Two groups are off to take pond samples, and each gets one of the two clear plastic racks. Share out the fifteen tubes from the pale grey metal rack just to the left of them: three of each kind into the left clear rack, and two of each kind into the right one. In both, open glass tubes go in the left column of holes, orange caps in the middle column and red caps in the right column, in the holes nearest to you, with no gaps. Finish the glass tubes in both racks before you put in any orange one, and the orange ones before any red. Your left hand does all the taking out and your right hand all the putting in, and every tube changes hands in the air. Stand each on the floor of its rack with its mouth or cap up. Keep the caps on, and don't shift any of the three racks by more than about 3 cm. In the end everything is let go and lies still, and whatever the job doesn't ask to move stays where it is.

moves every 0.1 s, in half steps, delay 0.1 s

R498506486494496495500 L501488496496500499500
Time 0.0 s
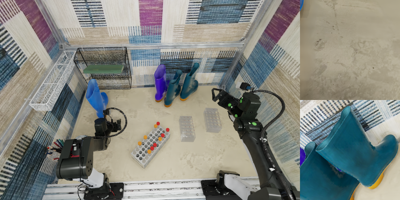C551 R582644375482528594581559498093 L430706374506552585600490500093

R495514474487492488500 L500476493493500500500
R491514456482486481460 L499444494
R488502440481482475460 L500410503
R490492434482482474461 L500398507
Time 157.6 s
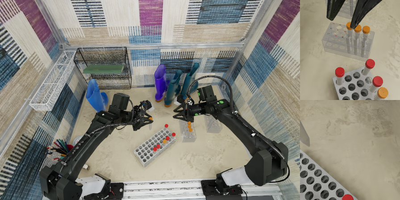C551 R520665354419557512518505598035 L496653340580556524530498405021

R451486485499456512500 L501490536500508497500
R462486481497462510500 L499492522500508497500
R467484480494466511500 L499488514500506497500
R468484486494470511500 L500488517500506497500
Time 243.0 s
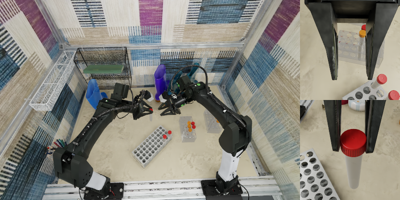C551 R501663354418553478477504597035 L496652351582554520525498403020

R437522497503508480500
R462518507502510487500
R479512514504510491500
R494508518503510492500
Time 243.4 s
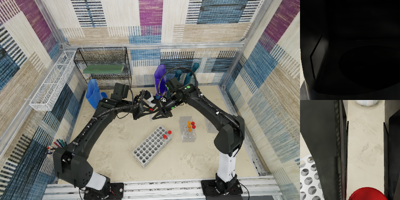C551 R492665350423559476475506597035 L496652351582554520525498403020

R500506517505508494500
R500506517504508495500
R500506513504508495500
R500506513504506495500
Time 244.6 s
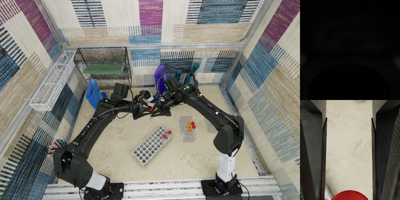C551 R491666353424562481479505598015 L496652352582554520525498403029

R508500499 L478490489
R523500503500504500506 L472486487
R539498505502510501500 L470488483499500502500
R565496497502522501500 L482498471
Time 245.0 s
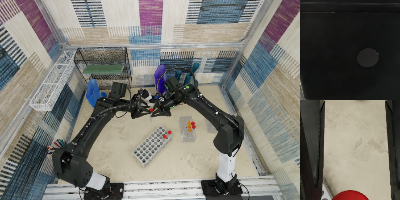C551 R492668352424562481480506598015 L494651352582554521526498403033

R588482494505534504500 L492504464500500500500
R575464494510532507500 L495504464
R571458496511532508500 L506518459
R572470497510534507500 L515528461
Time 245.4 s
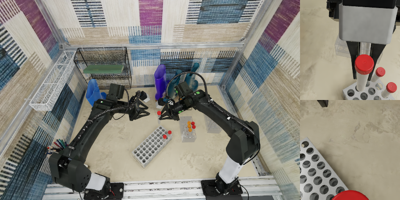C551 R503669350423563490494507600015 L492651349582554522526499404033

R574488496503534502500 L517532460
R580488493503538502500 L520534460
R580482493506538502500 L520534460504494501500
R574486491506536502500 L518534463504494501500
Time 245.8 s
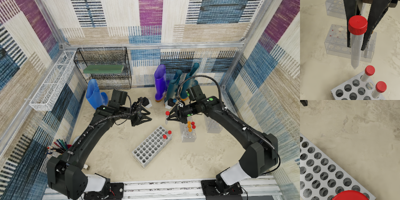C551 R515668349422562504511507599015 L495656343582554519525497403033

R579484492506536502500 L518534466504492501500
R583488490506538502500 L520534470504492501500
R577494491503534502500 L517534470503492502500
R580492488504536501500 L516534472503494502509
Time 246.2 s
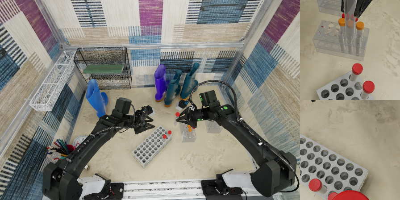C551 R527667347424562519529506595015 L499662336582554520525498403033

R581494489504538501500 L514534475504492501509
R574496488504534501500 L511534478503492500505
R578496486504536501500 L509538479503494500500
R582498484502536501500 L509536484504494501500
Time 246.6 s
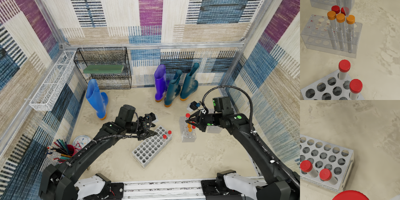C551 R539666345429561534546505589015 L502668332582554520525497403042

R575502484500532500500 L507532488504494501500
R576510482500532500500 L506536489504496501500
R577520481502534501500 L502540491506494499500
R563522483500528500500 L500532493506496499500
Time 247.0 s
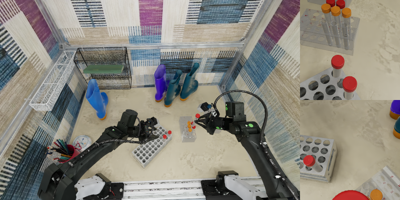C551 R551666344436560547562504579015 L503674329581555520525497403042

R544538485502520501500 L499530494
R528550493504512501500 L500522500506496499500
R524558495503510500500 L498524499
R517544500506506499500 L497526498
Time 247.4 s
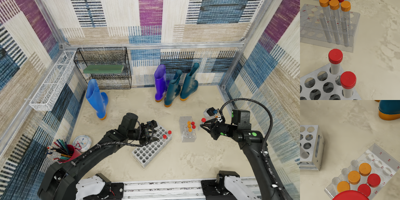C551 R559674342442562553570506571015 L503678329582554521526498403042

R508528506511502498500 L497524498
R505524506511502498500 L498524496
R505522504510500500500 L497524498
R505516506510500500500 L497522498
